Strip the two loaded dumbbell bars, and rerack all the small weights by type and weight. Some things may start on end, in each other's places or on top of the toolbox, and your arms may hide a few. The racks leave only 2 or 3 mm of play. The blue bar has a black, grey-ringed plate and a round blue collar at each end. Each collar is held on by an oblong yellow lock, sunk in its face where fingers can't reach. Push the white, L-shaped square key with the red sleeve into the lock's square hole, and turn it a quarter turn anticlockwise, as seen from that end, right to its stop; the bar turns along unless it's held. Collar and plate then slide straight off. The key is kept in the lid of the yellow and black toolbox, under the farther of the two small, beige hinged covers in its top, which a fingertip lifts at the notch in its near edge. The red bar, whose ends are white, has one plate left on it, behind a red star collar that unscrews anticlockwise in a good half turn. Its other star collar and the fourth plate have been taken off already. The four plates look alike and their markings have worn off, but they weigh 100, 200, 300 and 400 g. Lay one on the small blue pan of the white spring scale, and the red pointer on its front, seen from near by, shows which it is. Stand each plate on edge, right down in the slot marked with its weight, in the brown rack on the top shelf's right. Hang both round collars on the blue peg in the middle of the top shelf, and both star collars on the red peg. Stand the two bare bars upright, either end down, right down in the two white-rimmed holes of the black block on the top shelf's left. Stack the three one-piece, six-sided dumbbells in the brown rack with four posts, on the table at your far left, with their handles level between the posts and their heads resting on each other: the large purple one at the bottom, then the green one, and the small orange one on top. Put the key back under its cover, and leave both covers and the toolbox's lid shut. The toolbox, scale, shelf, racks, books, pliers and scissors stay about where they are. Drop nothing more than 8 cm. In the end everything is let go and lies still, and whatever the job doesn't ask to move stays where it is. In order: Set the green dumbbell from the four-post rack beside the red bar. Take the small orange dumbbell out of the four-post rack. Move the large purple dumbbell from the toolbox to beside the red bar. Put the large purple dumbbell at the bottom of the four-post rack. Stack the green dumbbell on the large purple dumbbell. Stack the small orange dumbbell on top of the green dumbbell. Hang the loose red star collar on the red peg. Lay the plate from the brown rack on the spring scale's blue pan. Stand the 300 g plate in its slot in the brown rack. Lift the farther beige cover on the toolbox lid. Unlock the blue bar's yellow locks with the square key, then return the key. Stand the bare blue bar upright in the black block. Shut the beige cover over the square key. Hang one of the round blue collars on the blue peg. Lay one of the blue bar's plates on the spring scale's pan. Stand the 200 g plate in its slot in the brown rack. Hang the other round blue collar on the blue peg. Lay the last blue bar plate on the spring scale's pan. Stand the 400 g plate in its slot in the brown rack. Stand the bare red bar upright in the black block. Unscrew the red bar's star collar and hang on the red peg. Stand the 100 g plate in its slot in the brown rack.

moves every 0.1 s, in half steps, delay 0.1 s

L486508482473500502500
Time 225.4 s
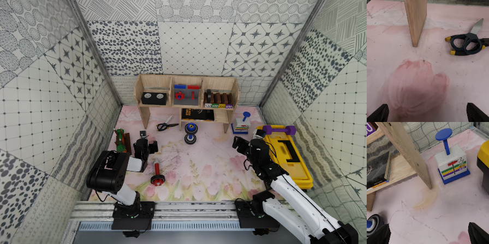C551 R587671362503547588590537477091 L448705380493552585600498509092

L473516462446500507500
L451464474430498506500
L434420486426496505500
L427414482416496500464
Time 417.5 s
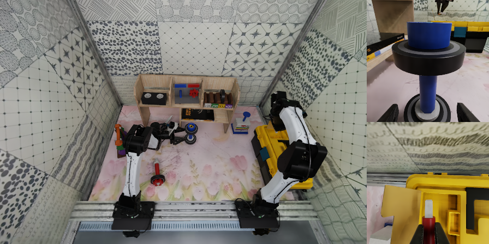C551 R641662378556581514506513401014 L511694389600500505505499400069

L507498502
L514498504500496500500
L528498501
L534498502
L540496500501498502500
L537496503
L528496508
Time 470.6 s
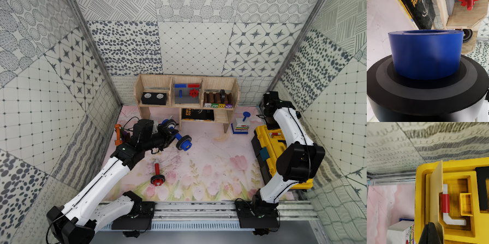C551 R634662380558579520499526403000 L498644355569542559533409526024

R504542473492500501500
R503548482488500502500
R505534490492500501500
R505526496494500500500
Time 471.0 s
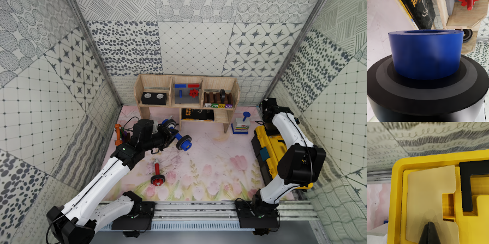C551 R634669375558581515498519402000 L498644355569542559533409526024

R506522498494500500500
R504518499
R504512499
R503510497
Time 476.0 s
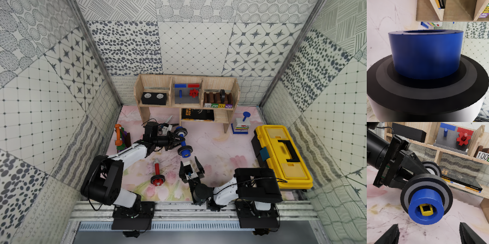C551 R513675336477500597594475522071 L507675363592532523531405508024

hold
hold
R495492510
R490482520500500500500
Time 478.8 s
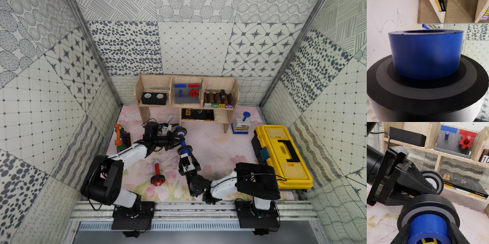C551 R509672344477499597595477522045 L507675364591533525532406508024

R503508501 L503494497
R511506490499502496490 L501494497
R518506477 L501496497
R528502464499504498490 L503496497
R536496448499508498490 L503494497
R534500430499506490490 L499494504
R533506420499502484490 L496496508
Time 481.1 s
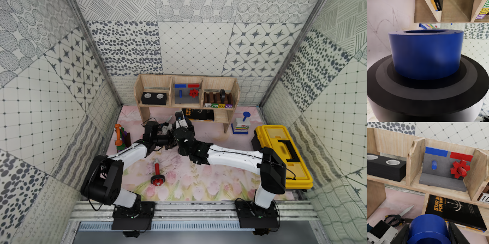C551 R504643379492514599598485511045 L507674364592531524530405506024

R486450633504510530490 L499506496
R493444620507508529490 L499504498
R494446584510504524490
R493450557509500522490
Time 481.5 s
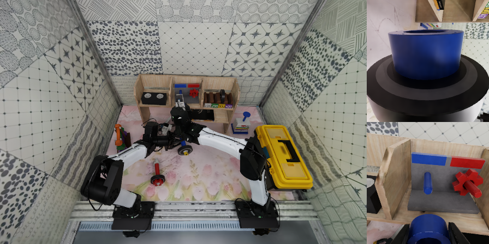C551 R504643403500517599600491502045 L507674364592532524531405507024

R490452522510496518490
R489448506510496518490
R494446500511498520490
R496444499513498519490
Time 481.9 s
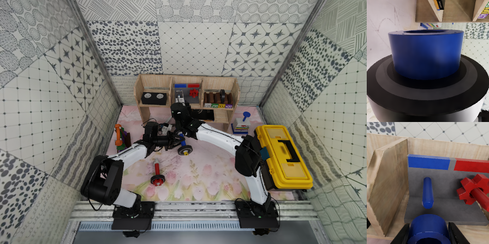C551 R503644408499518598600491502045 L507674364592532524531405507024

R496444499513498519490
R496446499513500519490
R496446499513500519490
R498452501512500517490
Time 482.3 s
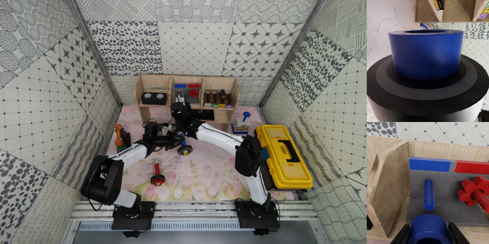C551 R503642408499517599600494503045 L507674364592532524531405507024

R499468498508500510490
R501482497504500505490
R503488497
R501490496
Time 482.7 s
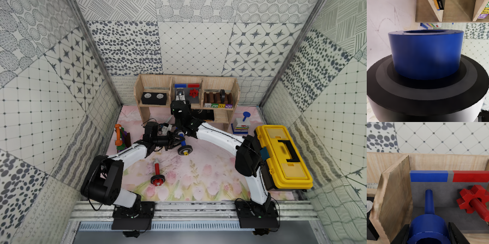C551 R502638409498513599600499502045 L507674364592532524531405507024

R503492497
R503492497
R501492497
R501492497
R503492497
R501494497
R501492497
R501494497
R501494497
R501496497
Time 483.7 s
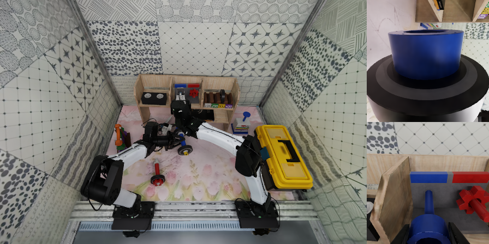C551 R502638409498513599600500502045 L507674364592531524531405507024

hold
hold
R500504500
R498506501
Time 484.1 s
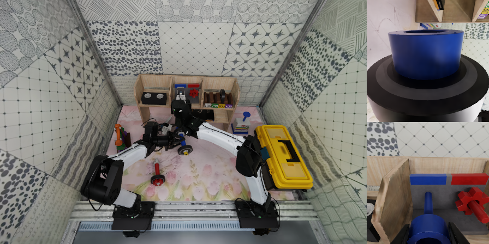C551 R502637409498512599600500502045 L507674364592531524531405507024

R499502503
R499502504
R499502511
R499504517
R499508515
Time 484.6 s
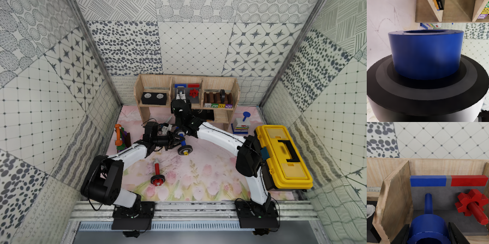C551 R502635409498512599600501502045 L507674364592531524531405507024

R499518521
R499532528496500495490
R499536528496500493490
R494542527496500493490
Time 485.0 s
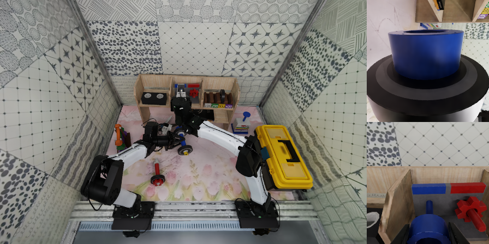C551 R502631409497510599600503503045 L507674364592531524531405507024

R495550529493500492490
R492554526493500492490
R491558524492500490490
R492558521492500490490
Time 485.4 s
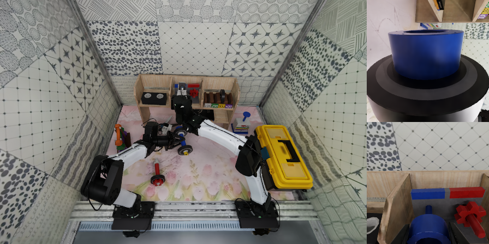C551 R503630410497509600600504503045 L507674364592531524531405507024

R492558521492500490490
R492556520493500492490
R492556520493500492490
R493550517493500492490
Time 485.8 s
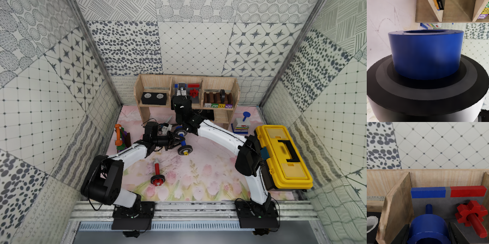C551 R502632411497510599600503503045 L507674364592531524531405507024

R495532512496500495490
R501516508
hold
R499496498
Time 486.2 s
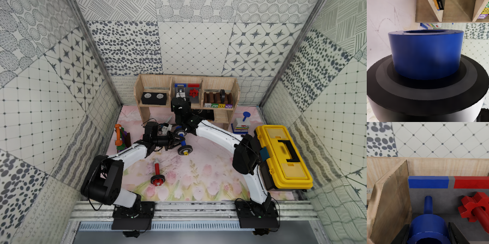C551 R502638413498513599600500502045 L507674364592531524531405507024

R499496496
R499496496
R499496496
R499496496
R499496496
R499496496
R499496496
R499496496
R499496498
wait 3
R499500504
R499502511499500498490
R499502523
R499502536
R500506544
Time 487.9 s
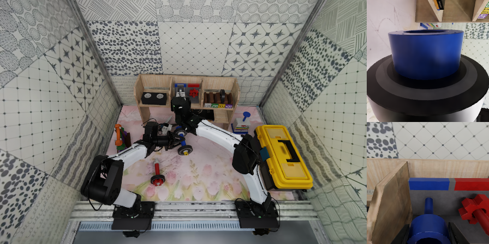C551 R502636414497512599600501503045 L507674364592531524531405507024

R500518544
R502516537
R500516534
R501514529
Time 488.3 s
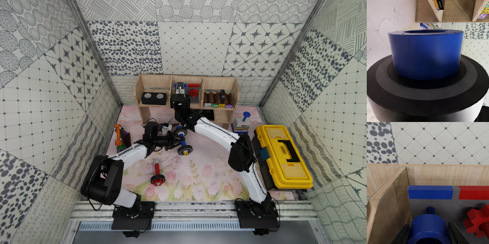C551 R502636419498511599600501502045 L507674364592531524531405507024

R502516531
R501514529
R501514529
R500512527
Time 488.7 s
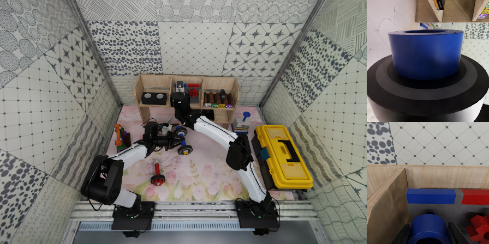C551 R501637422498512599600500502045 L507674364592531524531405507024

R500512521
R501512516
R502512514
R504512513
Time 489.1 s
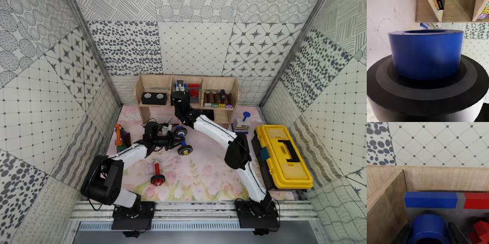C551 R501637424498512599600500502045 L507674364592531524531405507024

R504510513
R504512511
R501510510
R500510506
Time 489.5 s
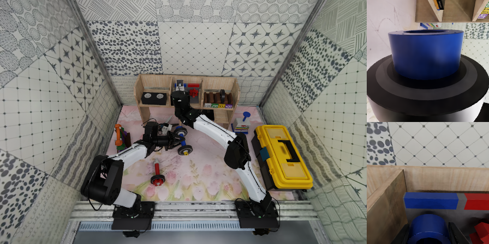C551 R501637424498512599600500503045 L507674364592531524531405507024

R499508504
R500506500
hold
hold
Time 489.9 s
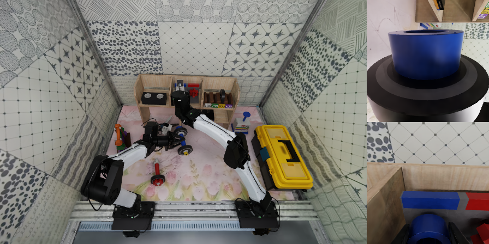C551 R502638425498513599600499503045 L507674364592531524531405507024

hold
R502496499501502504515
R504494501503502503515
R505480475504504505514
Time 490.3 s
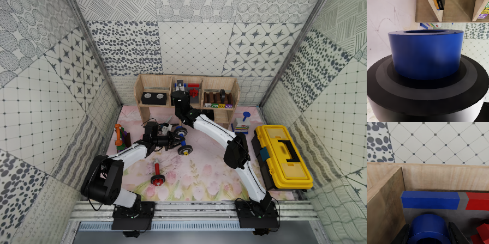C551 R502638425498513599600499503051 L507674364592531524531405507024

R505468452506502506500
R506466420504500505500
R503444394506498506500
R499438380502480493500
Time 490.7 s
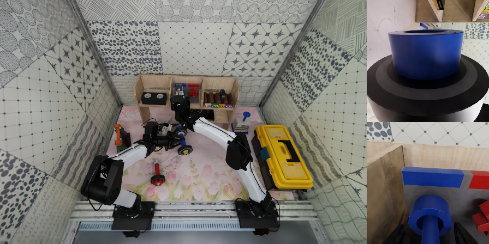C551 R501645418497518598600494504058 L507674364592531524531405507024

R497452381496462480500
R519490389481436456500
R531526393468416435500
R538544389463404430479
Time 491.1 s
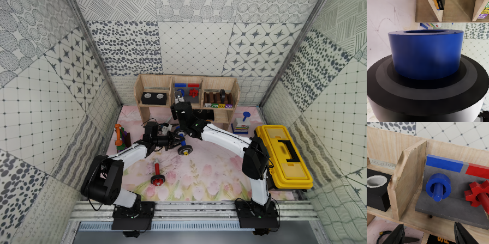C551 R502643399476528593593479531058 L507674364592531524531405507024

R543550385461400433479
R540550378461398445489
R535550369460396454500
R531536368462398468500
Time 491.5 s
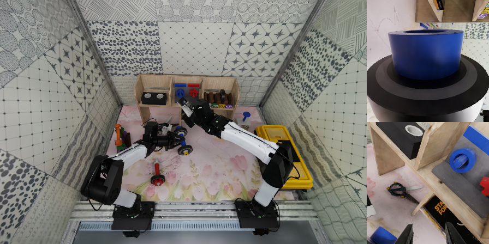C551 R511648387451554568562466571038 L507674364592531524531405507024

R528520367464398480500
R529520369465402497500
R531516368465404509500
R531508370470410524500
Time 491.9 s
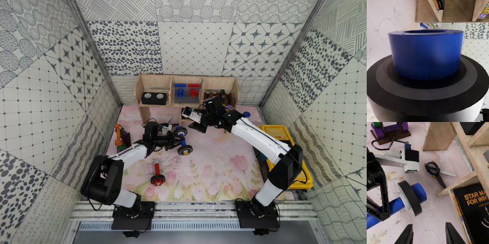C551 R516653375436568536527477593038 L507674364592531524531405507024

R529508371471414535500
R530510379475424546500
R529506390477434554500
R528516398477450554500
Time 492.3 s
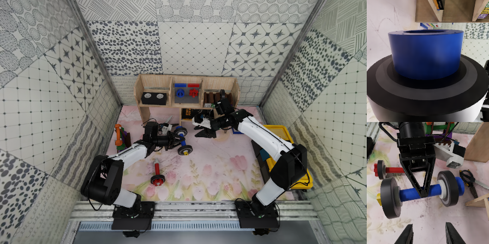C551 R523659363421561501495493600038 L507674364592531524531405507024

R524522406478462549500
R493516427483474539500
R462506447490480528500
R460486467498486520500
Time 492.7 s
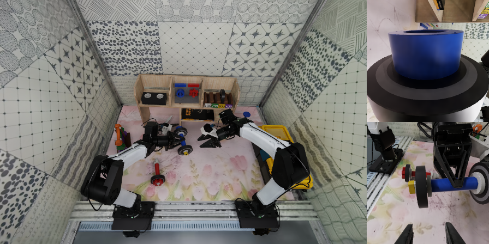C551 R526667353412544482481502598038 L507674364592531524531405507024

R471482476496490514500
R489490480492496509500
R498494482489498506500
R500496479489496504500
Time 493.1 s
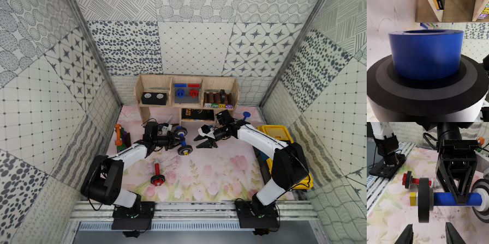C551 R522666353411541481478498598038 L507674364592531524531405507024

R501498477489496504500
R501498479489496504500
R500500481492498501500
R500496487
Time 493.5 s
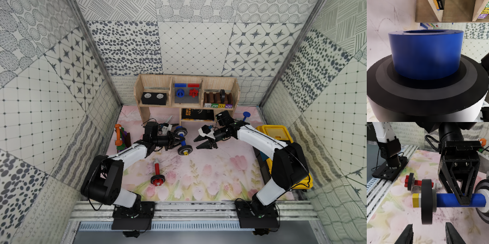C551 R522666351410539478477501597038 L507674364592531524531405507024

R500494494
R501492497
R501494497
R500494500
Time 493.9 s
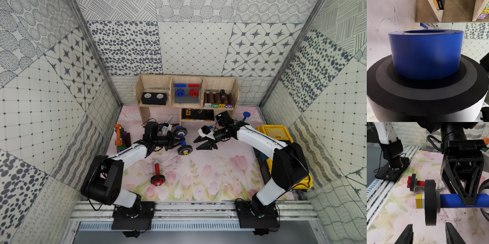C551 R522666350410538477477503597038 L507674364592531524531405507024

R500496500
hold
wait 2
R492504502
R485506505502502499500
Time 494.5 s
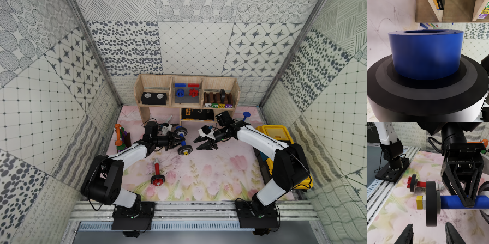C551 R522665350410538477477502597038 L507674364592531524531405507024

R476516504
R472524505
R473528507503502497500
R481522513503504497500
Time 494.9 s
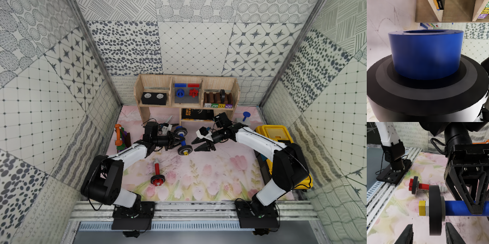C551 R519666348410537476475503597038 L507674364592531524531405507024

R482522516505504496500
R484526516503504495500
R481528513502504493500
R483532512500504494500
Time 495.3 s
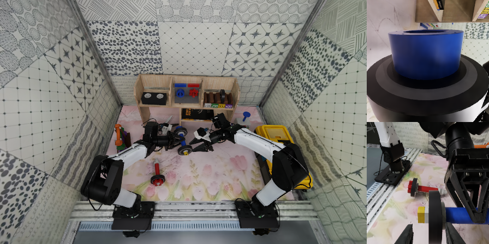C551 R516666347410537476475502597038 L507674364592531524531405507024

R485526513503506495500
R487520513503506497500
R490518514503506497500
R492516515503504497500
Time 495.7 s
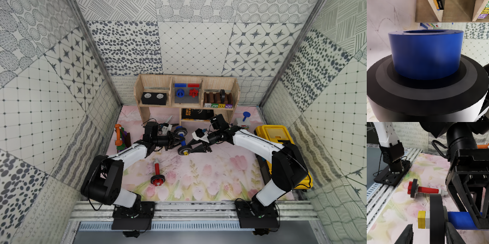C551 R514667347410537476475502597038 L507674364592531524531405507024

R495514516505504496500
R497516516505504496500
R497516516504504494500
R497516516503504497500
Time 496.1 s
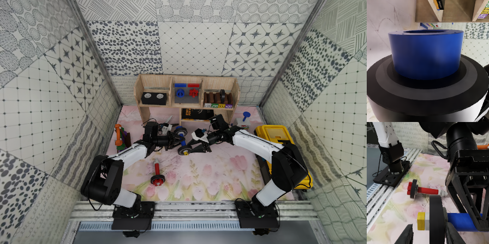C551 R514667347410537476475501597038 L507674364592531524531405507024

R496514514
R497512511
R498508507
R499504504
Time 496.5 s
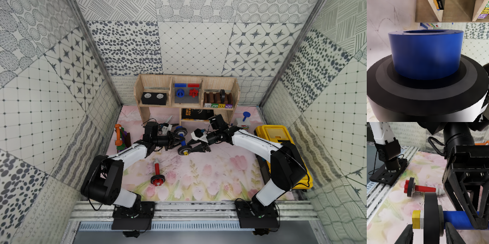C551 R514668348410538478476500597038 L507674364592531524531405507024

hold
hold
hold
R500496500500500500461
R499492498499498503461
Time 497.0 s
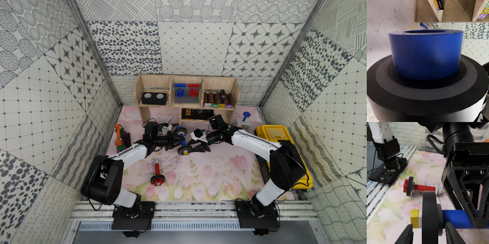C551 R514669349410539478476500597015 L507674364592531524531405507024

R499476484502496508485 L498504501499498503490
R500458468504492513485 L497508503
R505462452504494513485 L493512504497496505490
R509464438506494511490 L494516506498494507490
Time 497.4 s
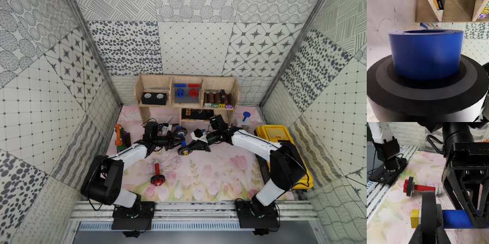C551 R514669348410538478477501597016 L507674364592531524531405507024

R507464445506494511490 L494516506498494507490
R505468458505494509490 L494516506498494507490
R505474469505496509490 L494516506498494507490
R504476467505496509490 L494516506498494507490
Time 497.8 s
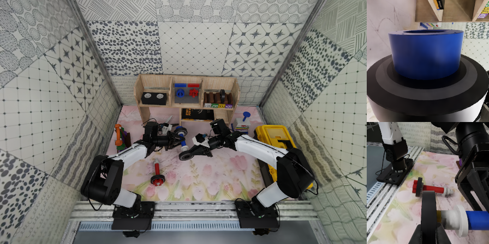C551 R515669341411538477476502597016 L507674364592531524531405507024

R502476468505496509490 L494516506498494507490
R501472472508496510490 L494516506498494507490
R500468481508496510490 L493516504498494507490
R502468480509496510490 L495514504497496505490
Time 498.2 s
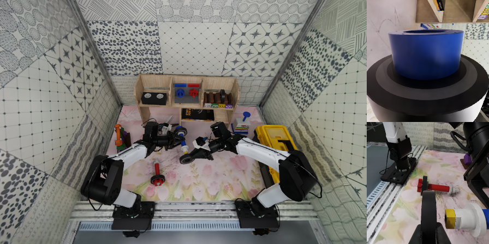C551 R516670337411539476475504597016 L507675364591532525531405507024

R501466479510496511490 L496512501
R502468474510496511490 L497510499
R501466479508496512490 L497508499
R499466485508496510490 L499506498
